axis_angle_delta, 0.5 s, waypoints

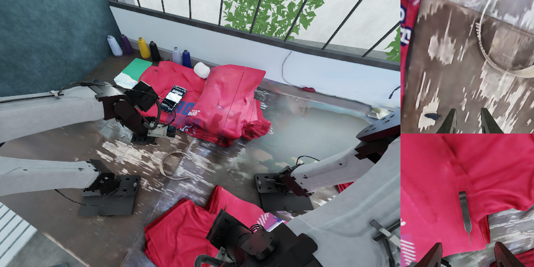R -132 -69 126, 13 13 -98, 56 81 18, 57. L 157 166 77, 2 -19 -98, -99 11 -4, 28. Camera -85 0 563, 49 -2 -87, -2 -100 1

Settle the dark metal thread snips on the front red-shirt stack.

right position: -0.6 0.0 -3.8; rotation: -0.77 0.51 0.37 14.0; gripper: 5.8
left position: 4.4 3.3 -1.2; rotation: 0.02 0.05 1.00 21.2; gripper: 2.8
